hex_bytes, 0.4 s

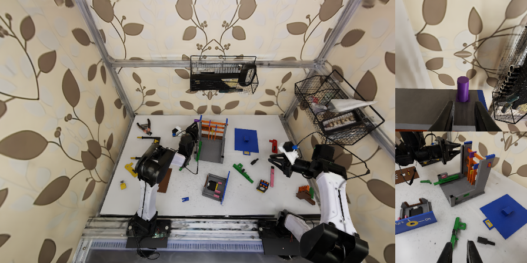R 331 651 369, -70 44 56, 63 0 78, 15. L -19 722 632, 23 0 97, 0 -100 0, 26. Camera 889, -1 78 63, 100 1 0

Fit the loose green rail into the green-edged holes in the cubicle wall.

800800800800800800D6F8FA9A864D8B0788902BA0
